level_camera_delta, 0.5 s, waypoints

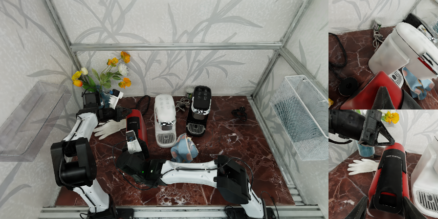R -146 666 373, -31 32 90, 94 -1 33, 50. L -185 652 543, 76 43 49, 65 -46 -61, 0. Camera 861, -1 76 65, 100 1 0

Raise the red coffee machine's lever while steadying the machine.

R500499500500499500486 L499512499495499501500
